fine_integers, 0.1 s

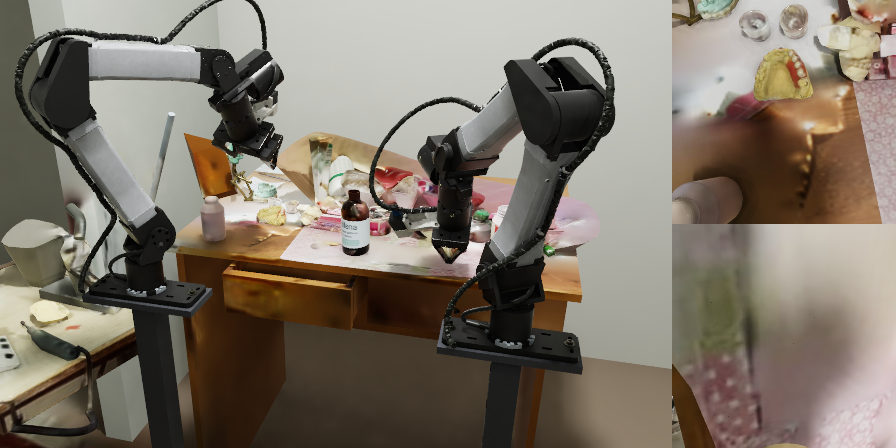R 229 -197 39, 41 3 -91, 91 0 41, 28. L 253 200 187, 60 5 -80, -14 -98 -16, 84. Camera -869 -266 549, 89 24 -39, 26 -97 0
22910,-19738,3912,19907,20124,4559,2825,25278,20012,18747,-28673,2758,-9421,8400

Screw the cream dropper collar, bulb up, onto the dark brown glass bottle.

23518,-19353,4690,18207,20924,3955,0,26206,16225,19298,-27627,1640,-12423,8452
